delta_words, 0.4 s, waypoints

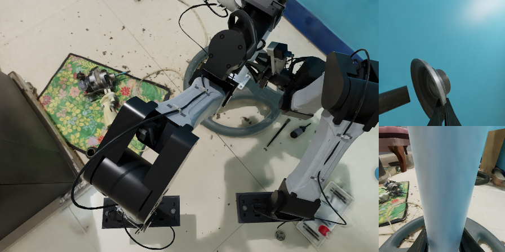R 206 636 396, -77 9 63, 63 1 78, 36. L 175 298 361, 51 -50 70, -30 -86 -40, 5. Camera 859, 2 96 26, 100 -2 0

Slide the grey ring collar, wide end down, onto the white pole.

R right 0 tipaway 0 close 8 L right 12 up 11 tipaway 2 ccw 1 tipright 1 close 5
